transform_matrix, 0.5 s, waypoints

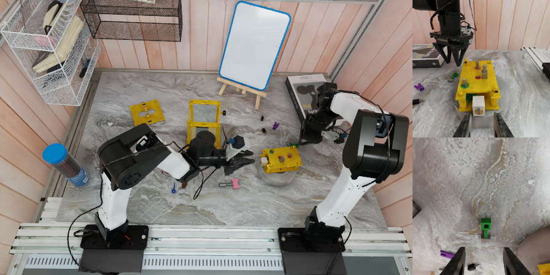R 353 -337 59, 8 11 -99, -95 30 -4, 37. L 235 -120 119, 11 -98 -16, -99 -11 -1, 23. Camera -151 41 839, 54 -2 -84, 1 -100 2
right matrix: -0.291 -0.954 0.076 0.353 -0.948 0.298 0.108 -0.337 -0.125 -0.040 -0.991 0.059; gripper: 0.037
left matrix: 0.008 -0.994 0.108 0.235 -0.161 -0.108 -0.981 -0.120 0.987 -0.010 -0.161 0.119; gripper: 0.023

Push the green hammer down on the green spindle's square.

right matrix: -0.302 -0.950 0.074 0.353 -0.944 0.309 0.118 -0.334 -0.135 -0.035 -0.990 0.059
left matrix: 0.004 -0.994 0.106 0.235 -0.158 -0.106 -0.982 -0.120 0.987 -0.012 -0.158 0.120; gripper: 0.024
